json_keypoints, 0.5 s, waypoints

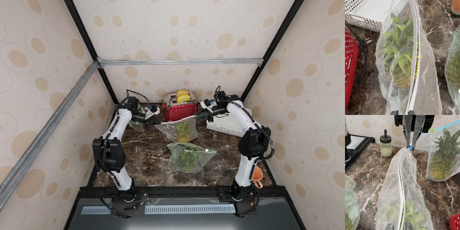R 361 -82 287, -13 94 -30, 98 16 6, 10. L 347 142 251, 7 -86 -50, -100 -7 -1, 8. Camera -126 65 886, 64 -1 -77, -1 -100 0
{"right": {"points": [376.8, -195.5, 323.3, 345.7, -84.6, 286.4, 375.7, -79.7, 288.4]}, "left": {"points": [338.5, 245.4, 311.8, 333.1, 141.1, 251.1, 360.8, 143.2, 251.4]}}

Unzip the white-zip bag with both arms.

{"right": {"points": [376.4, -195.3, 324.0, 348.6, -84.0, 286.7, 372.8, -80.2, 288.1]}, "left": {"points": [334.3, 256.8, 305.5, 328.5, 152.5, 245.2, 353.8, 154.2, 245.2]}}
